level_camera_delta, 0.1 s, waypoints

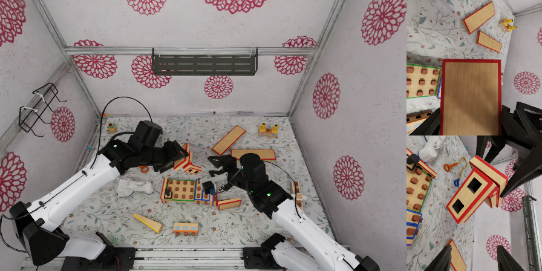R 21 637 381, -72 36 59, -9 -89 44, 55. L -94 628 407, 59 72 36, 72 -68 17, 63. Camera 890, -1 77 63, 100 1 0

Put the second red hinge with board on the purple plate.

R500515490518476487501 L508518494512526511459
